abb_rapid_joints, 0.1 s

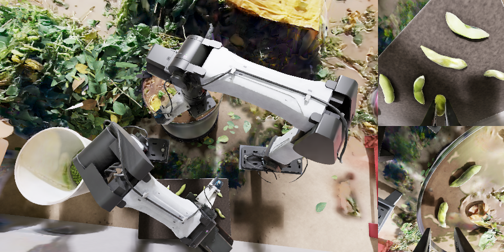R joints 66 95 86 -82 1 -60, 121 35 361, 0 -1 -100, 81 59 0, 29. L joints -129 102 56 -45 0 -96, -177 7 196, 2 1 -100, -55 -84 -2, 12. Camera -71 5 927, 22 7 -97, 9 -99 -6
T_ROB_R: MoveAbsJ [65.7,94.7,86.2,-82.0,0.6,-60.5], vmax, fine, tool0;
T_ROB_R: g_MoveTo 29.5;
T_ROB_L: MoveAbsJ [-128.8,101.9,55.9,-44.8,-0.5,-96.0], vmax, fine, tool0;
T_ROB_L: g_MoveTo 11.9;

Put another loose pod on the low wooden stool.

T_ROB_R: MoveAbsJ [65.1,94.7,86.3,-82.0,0.3,-61.3], vmax, fine, tool0;
T_ROB_R: g_MoveTo 30.3;
T_ROB_L: MoveAbsJ [-129.5,102.8,56.8,-44.9,0.2,-95.2], vmax, fine, tool0;
T_ROB_L: g_MoveTo 10.7;
